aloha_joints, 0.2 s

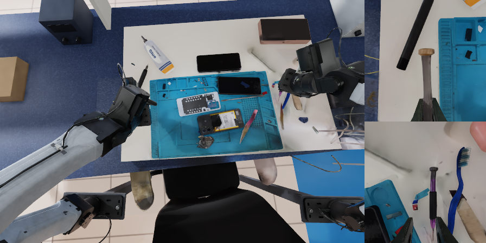R joints 22 115 79 -34 13 40, 428 -267 45, 40 -8 -91, -33 -94 -6, 31. L joints -31 93 50 -22 -14 -34, 321 252 48, 47 -1 -88, 8 -100 5, 12. Camera 160 100 608, 22 1 -98, 1 -100 -1
[-0.544, 1.616, 0.867, -0.390, -0.241, -0.589, 0.13, 0.389, 2.000, 1.378, -0.597, 0.232, 0.694, 0.34]

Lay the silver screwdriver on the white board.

[-0.536, 1.667, 0.864, -0.373, -0.235, -0.584, 0.00, 0.374, 2.027, 1.358, -0.591, 0.224, 0.691, 0.34]
